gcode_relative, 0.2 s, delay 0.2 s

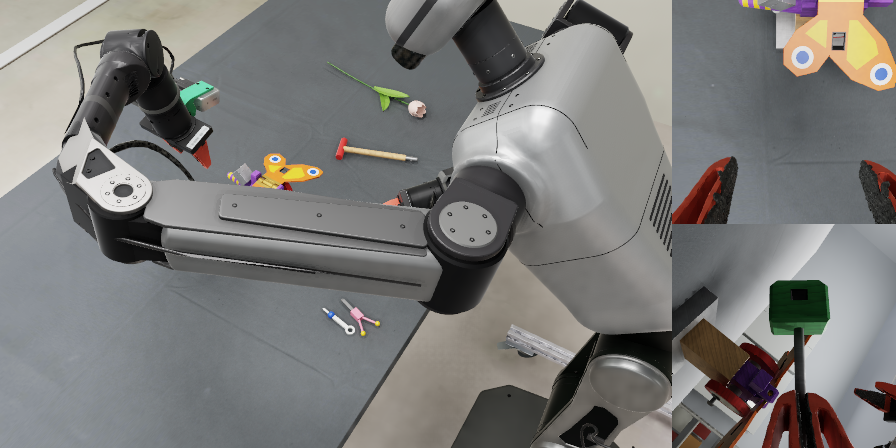R 246 -26 123, 72 66 -22, -28 57 77, 4. L 488 129 276, 0 -27 -96, -100 8 -3, 54. Camera -115 694 983, 34 -58 -74, -86 -50 0

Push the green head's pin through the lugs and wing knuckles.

T1 G91 G1 X-1.4 Y3.7 Z5.7 A-7.1 B-11.7 C8.0 S0.0
T2 G91 G1 X0.0 Y0.0 Z0.0 A0.0 B0.0 C0.0 S54.3
